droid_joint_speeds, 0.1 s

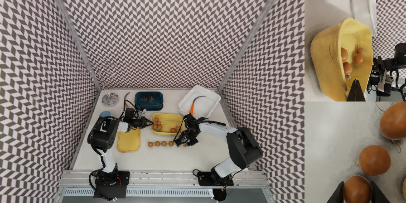R joints 26 93 51 -49 -15 -94, 208 -155 25, -13 24 -96, 86 50 0, 36. L joints -13 107 43 24 60 -41, 336 74 76, 16 -93 -31, -17 -34 92, 0. Camera -111 64 882, 63 1 -78, 1 -100 0

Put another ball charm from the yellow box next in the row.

[-0.02, -0.08, 0.10, -0.17, 0.00, -0.02, 0.39, 0.00, 0.00, 0.00, 0.00, 0.00, 0.00, 1.00]
